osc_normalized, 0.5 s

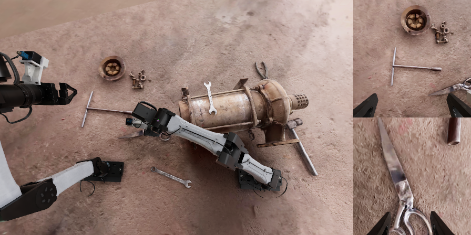R 209 159 63, 2 38 -92, 100 -3 1, 56. L 277 427 313, 48 0 -88, 0 -100 0, 95. Camera 82 3 774, 25 3 -97, 5 -100 -2

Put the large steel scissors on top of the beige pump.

[-0.012, 0.009, -0.028, -0.004, 0.001, 0.013, -0.18, 0.000, 0.000, 0.000, 0.000, 0.000, 0.000, -1.00]
